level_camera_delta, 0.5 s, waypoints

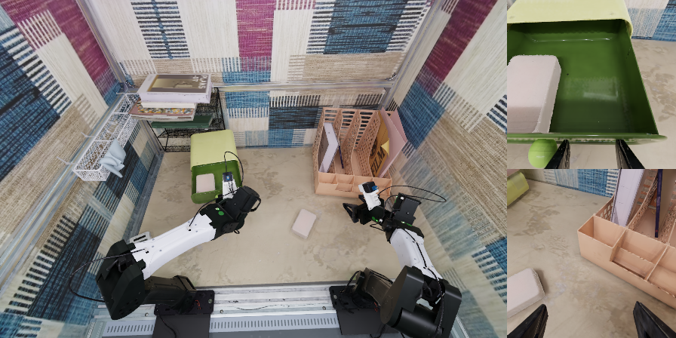R 376 732 437, -40 48 78, 89 1 45, 80. L -101 680 439, -19 53 82, 98 4 20, 41. Camera 880, -1 77 64, 100 2 0

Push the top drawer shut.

R500500500500500500501 L489488580525503502499
